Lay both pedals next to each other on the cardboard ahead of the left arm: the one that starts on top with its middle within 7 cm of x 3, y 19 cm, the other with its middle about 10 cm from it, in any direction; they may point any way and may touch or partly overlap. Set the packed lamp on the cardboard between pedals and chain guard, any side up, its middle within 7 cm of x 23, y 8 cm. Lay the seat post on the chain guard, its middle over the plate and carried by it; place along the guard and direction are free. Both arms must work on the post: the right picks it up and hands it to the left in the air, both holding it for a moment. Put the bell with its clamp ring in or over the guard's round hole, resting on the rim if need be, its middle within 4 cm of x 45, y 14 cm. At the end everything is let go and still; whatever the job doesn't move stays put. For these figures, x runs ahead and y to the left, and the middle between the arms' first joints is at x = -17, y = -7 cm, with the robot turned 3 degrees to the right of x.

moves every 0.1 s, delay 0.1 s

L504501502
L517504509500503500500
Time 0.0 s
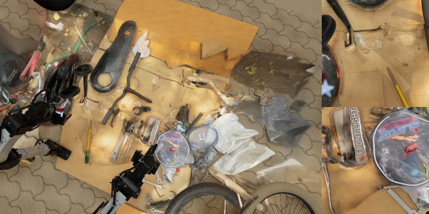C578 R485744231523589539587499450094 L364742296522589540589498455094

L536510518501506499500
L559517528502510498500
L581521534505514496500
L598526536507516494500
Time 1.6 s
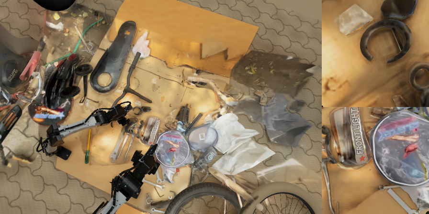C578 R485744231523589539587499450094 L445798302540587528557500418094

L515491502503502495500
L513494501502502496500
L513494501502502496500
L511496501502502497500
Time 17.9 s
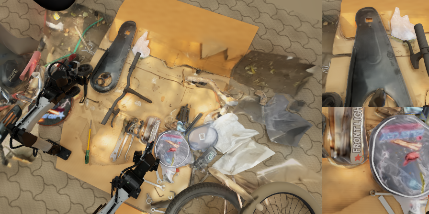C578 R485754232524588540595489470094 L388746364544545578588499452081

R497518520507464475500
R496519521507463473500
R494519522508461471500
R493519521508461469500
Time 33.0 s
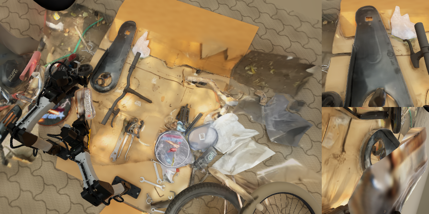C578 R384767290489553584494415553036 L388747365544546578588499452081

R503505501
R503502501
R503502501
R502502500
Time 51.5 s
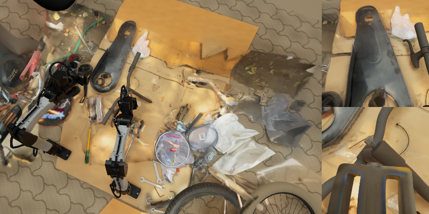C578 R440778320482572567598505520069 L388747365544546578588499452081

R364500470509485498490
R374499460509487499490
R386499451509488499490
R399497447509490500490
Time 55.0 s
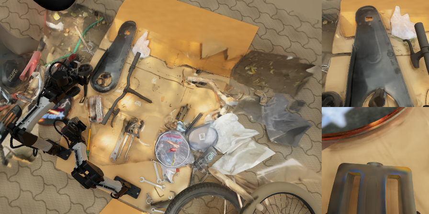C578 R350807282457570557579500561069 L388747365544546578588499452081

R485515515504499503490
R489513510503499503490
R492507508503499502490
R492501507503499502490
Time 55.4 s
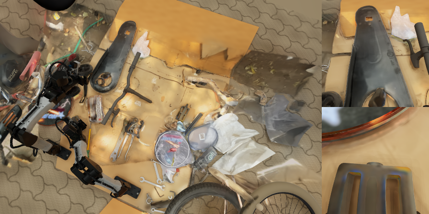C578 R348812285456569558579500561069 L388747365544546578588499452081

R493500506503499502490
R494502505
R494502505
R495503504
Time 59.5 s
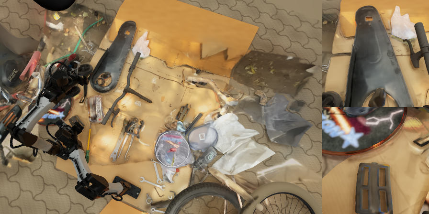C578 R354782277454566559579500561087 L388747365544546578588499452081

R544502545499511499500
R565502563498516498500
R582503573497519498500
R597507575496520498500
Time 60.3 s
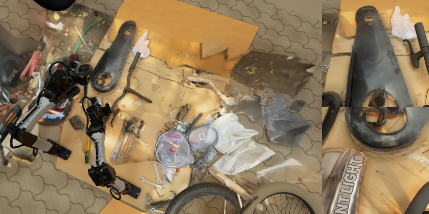C578 R408780313484569571597498524087 L388747365544546578588499452081

R600514523494515501500
R603515513493515501500
R612515504493515502500
R639515496494519503500
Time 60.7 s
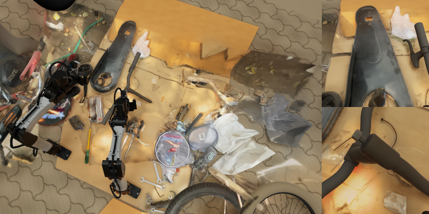C578 R449781321502571570600497500087 L388747365544546578588499452081

R612516492495516503500
R612518480494517503500
R602517474494515504500
R607516468495515504500
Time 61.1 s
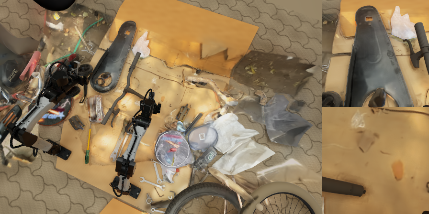C578 R491783317518574565597497476087 L388747365544546578588499452081

R616517455496517505500
R608519448495517505500
R583519453496513505500
R555517467497508505500
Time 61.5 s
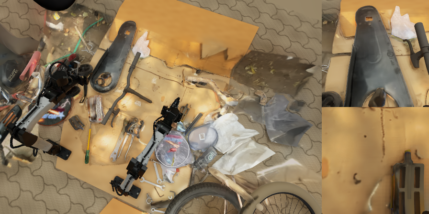C578 R528783302531576558589497455087 L388747365544546578588499452081

R527516483498503505500
R510514496499499505500
R502513501499498504500
R501512502500498504500
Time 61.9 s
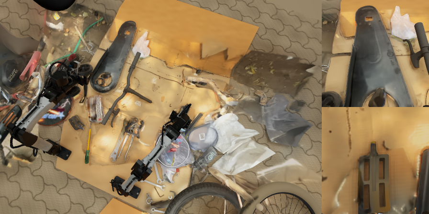C578 R538785295534577554586498450087 L388747365544546578588499452081

R502512503500498503500
R502512502500499503500
R502512503500499503500
R501511503500499503500
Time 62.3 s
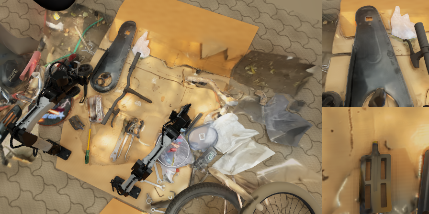C578 R538785295532577555587498451087 L388747365544546578588499452081

R501507501
R501502500
R502497499
R503497499
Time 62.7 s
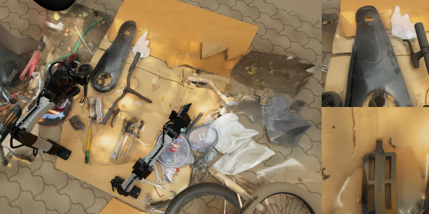C578 R537788296530578555588500452087 L388747365544546578588499452081

R503498498
R502500498
hold
hold
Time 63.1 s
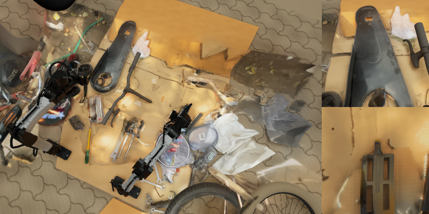C578 R538788296530578555587501452087 L388747365544546578588499452081

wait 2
R502511503500501500506
R505523506500501500506
R508534509
R510543511
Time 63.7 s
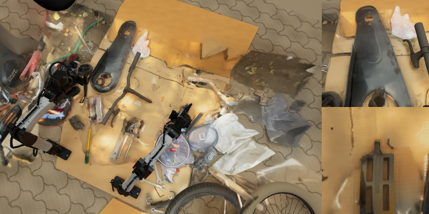C578 R539790296530578555587501452093 L388747365544546578588499452081

R511544511500502499500
R511540511
R511536512501502498500
R511534512502502498500
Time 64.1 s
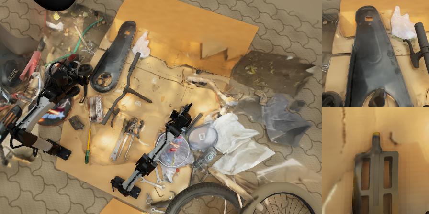C578 R541802298529579554587501452093 L388747365544546578588499452081

R510532512502502498500
R511526514503502497500
R510516514503502496500
R510509514504502496500
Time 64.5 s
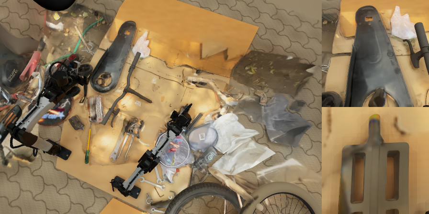C578 R542815300527581552587502451093 L388747365544546578588499452081

R508502511504502496500
R507499509503502496500
R505497507503502497500
R504498506502502497500
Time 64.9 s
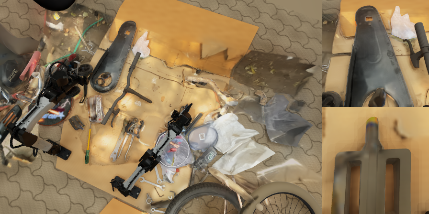C578 R543817301528580553587501452093 L388747365544546578588499452081

R504499506502502498500
R504500506502502498500
R504500504502503498500
R503500502
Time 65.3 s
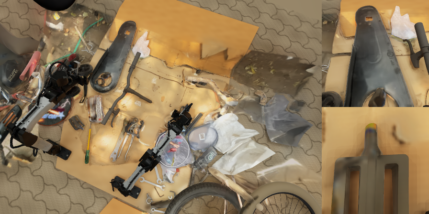C578 R544816302529579554587501451093 L388747365544546578588499452081

R502501500500502499460
R500503499499501500460
R499503499499500500460
R499503498498500500460
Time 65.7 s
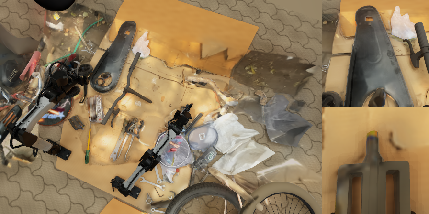C578 R545816303531577555587501450061 L388747365544546578588499452081

R499503498498500500460
R499503498498500500460
R498488498
R497472497
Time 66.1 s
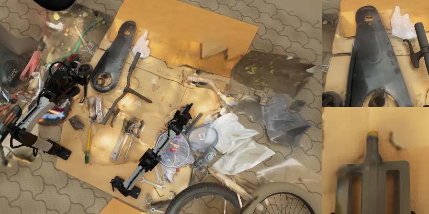C578 R545816303531577555586501450061 L388747365544546578588499452081

R487454495
R478436495
R467418495
R471420497504499499490
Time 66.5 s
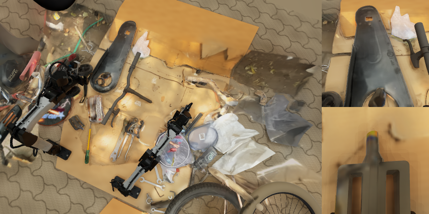C578 R542814301530581550586500449061 L388747365544546578588499452081

R481428501506499497490
R480425500507499497490
R473425493504500498490
R474433493504499499490
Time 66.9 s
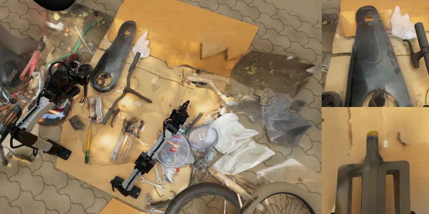C578 R537801301530581550586500449061 L388747365544546578588499452081

R468417495506499498490
R476428497507499497490
R471424493505499498490
R467417491505499498490
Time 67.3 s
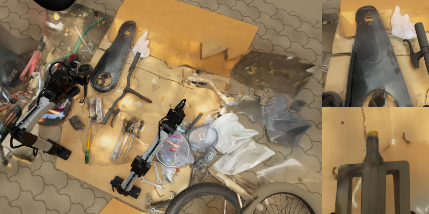C578 R530790300530581550586499449061 L388747365544546578588499452081

R472427491505499498490
R480432495507499497490
R488442496508500497490
R494450496507500497490
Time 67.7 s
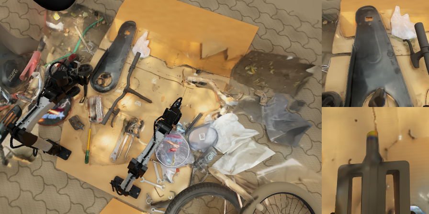C578 R524782299529582549586499450061 L388747365544546578588499452081

R495454497507500497490
R495453498508499496490
R496455499508499496490
R496461500507499497490
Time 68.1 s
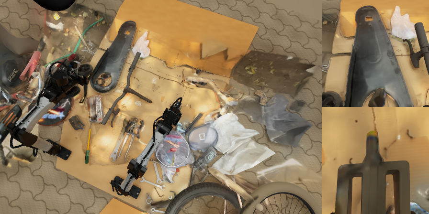C578 R523779298529582549586500449061 L388747365544546578588499452081

R497473501505499498490
R498489501
R498504501
R498509501
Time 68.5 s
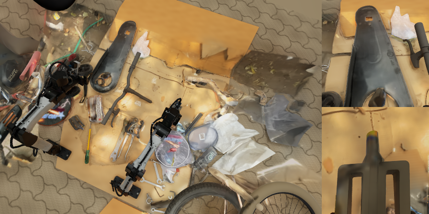C578 R523768298533577554586499449061 L388747365544546578588499452081

R498509501
R499509501
R499508502
R499508502
R499508502
R499508501
R499508501
R499508502
R495507503
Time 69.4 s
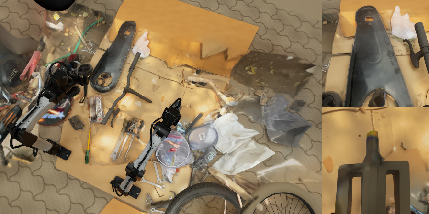C578 R523768298532578554586499449061 L388747365544546578588499452081

R482507509499497501490
R462507518499493501490
R438504526500489500490
R416497531502485499490
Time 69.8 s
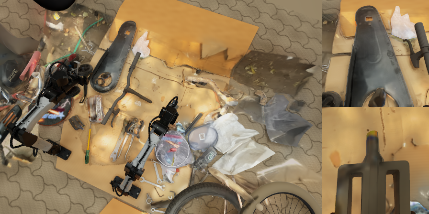C578 R516772300528580553588500453061 L388747365544546578588499452081

R398488530504483498490
R385474525507481496490
R376465517510480496490
R369467505511479496490
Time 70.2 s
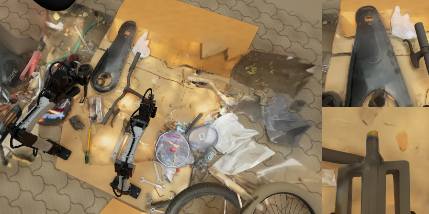C578 R478780309511584553597502476061 L388747365544546578588499452081

R366474491510478497490
R367481477509478497490
R372485464509478497490
R380487452509478498490
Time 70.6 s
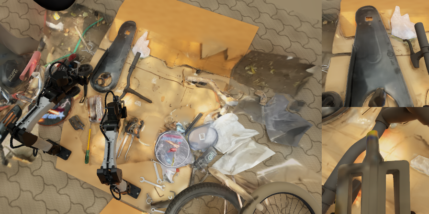C578 R428779303493583555600503509061 L388747365544546578588499452081

R391487442510479499490
R404487436510481500490
R418488433510482501490
R432489435510484501490
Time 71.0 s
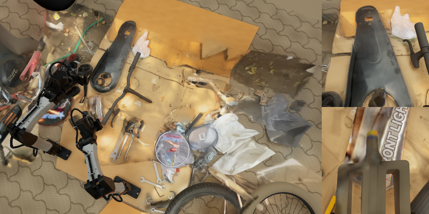C578 R387783279476583550592503540061 L388747365544546578588499452081

R447490439510486502490
R460491447509489502490
R472490457509492503490
R482488471509495503490
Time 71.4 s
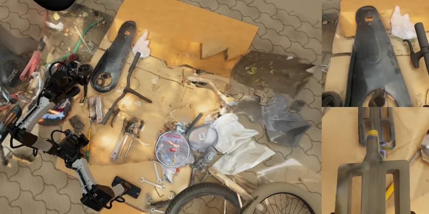C578 R367786254464583544580502560061 L388747365544546578588499452081

R491486487509499503490
R498483501508502503490
R502482509508504503490
R504483511508505502490
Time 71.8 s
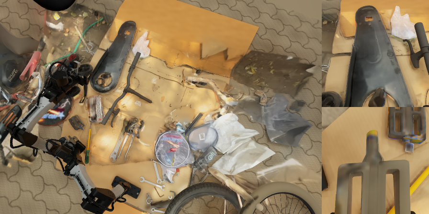C578 R363787245461582542575503566061 L388747365544546578588499452081

R505483510507505502490
R505484510507505502490
R504484509507504502490
R504486508506503502490
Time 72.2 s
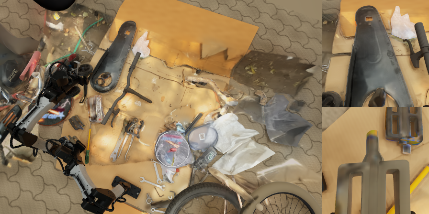C578 R363786246461581544576502565061 L388747365544546578588499452081

R503491506504502501490
R502497504
R502502502
R501502501
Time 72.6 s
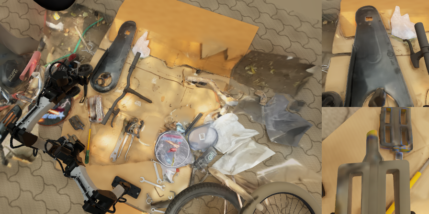C578 R363782248460578549577500563061 L388747365544546578588499452081

R501503500
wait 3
R495513504
R491524507
R487535511
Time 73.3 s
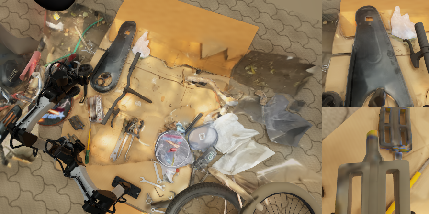C578 R363783248460577549578500563061 L388747365544546578588499452081

R485544513
R485547513
R484544513
R483541514
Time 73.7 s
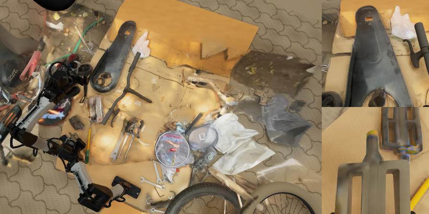C578 R360794251461578548578499563061 L388747365544546578588499452081

R483540515
R485541514
R487540512
R490533509
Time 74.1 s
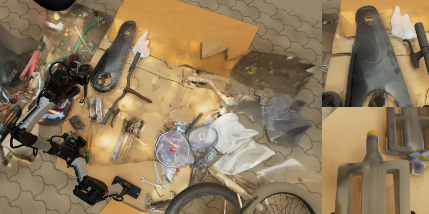C578 R356805255461578549578499563061 L388747365544546578588499452081

R494527506
R496519504
R498515502
R500515501
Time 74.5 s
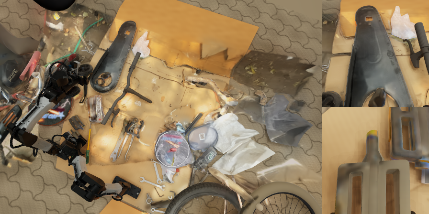C578 R354809256460577550578500563061 L388747365544546578588499452081

R501516500
R501516499498500498490
R502517499498500497490
R502515499498500498520
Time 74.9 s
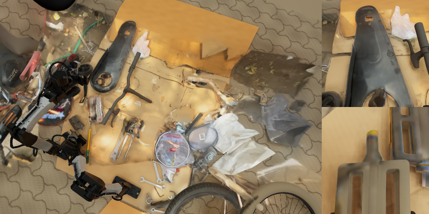C578 R353810257459577550578500563061 L388747365544546578588499452081

R502509499498500498520
R501503500499500500519
R502502499
R502503499
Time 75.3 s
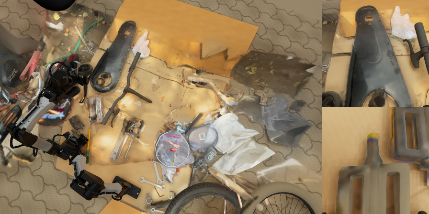C578 R353812257460577550578500563080 L388747365544546578588499452081

R502503498
R502503498
R502488498
R503473498
R513453500
R519431503
R528413507502499503500
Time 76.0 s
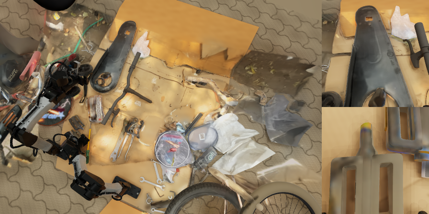C578 R357810256464580547579499562080 L388747365544546578588499452081

R520429504503498503500
R523436500501496501500
R528444494499495499500
R535435494498495499500
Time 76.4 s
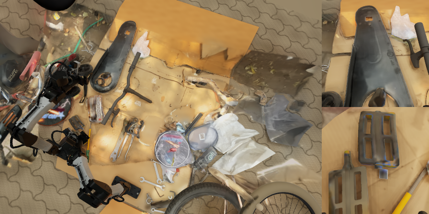C578 R364791261463578551580499560080 L388747365544546578588499452081

R527442496500496501500
R513455493501495502500
R501478487499494500500
R498490486498495499500
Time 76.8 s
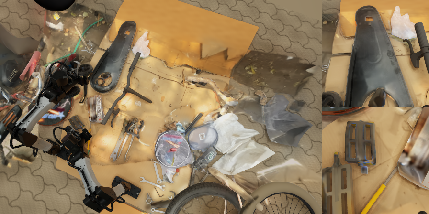C578 R373778263463577552581499559080 L388747365544546578588499452081

R497487490499495501500
R495485492500496502500
R495484494501496502500
R496485496502497502500
